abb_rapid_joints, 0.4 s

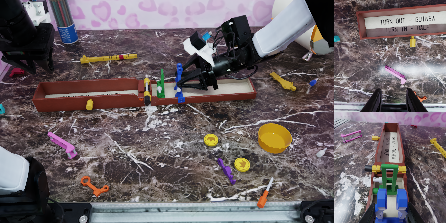R joints 23 126 70 10 -63 -44, 371 16 60, -6 94 -33, 100 7 3, 37. L joints 2 74 73 -76 0 3, 247 314 195, 21 1 -98, 0 -100 -1, 33. Camera -219 45 540, 70 1 -72, 0 -100 -2
T_ROB_R: MoveAbsJ [22.6,126.0,70.1,10.4,-63.1,-44.4], vmax, fine, tool0;
T_ROB_R: g_MoveTo 36.5;
T_ROB_L: MoveAbsJ [2.1,74.1,72.9,-75.8,0.4,2.8], vmax, fine, tool0;
T_ROB_L: g_MoveTo 33.4;

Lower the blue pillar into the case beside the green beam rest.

T_ROB_R: MoveAbsJ [22.8,125.5,69.6,9.7,-62.7,-43.8], vmax, fine, tool0;
T_ROB_R: g_MoveTo 30.4;
T_ROB_L: g_MoveTo 33.1;
